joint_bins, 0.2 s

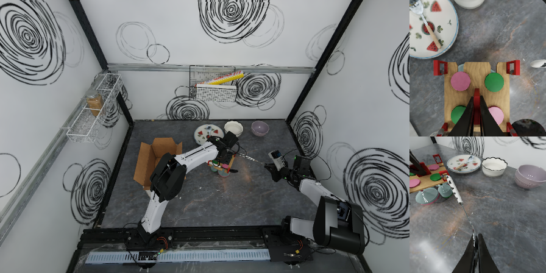R joints -16 72 27 -2 -40 -33, 310 -276 97, 67 47 -57, 57 -82 -1, 6. L joints -47 120 99 -46 -10 -19, 360 -39 102, 39 -18 -90, -42 -91 -1, 9. Camera -138 82 884, 64 -3 -77, -2 -100 2

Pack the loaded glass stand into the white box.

131 128 128 131 130 131 0 128 128 128 128 128 128 0
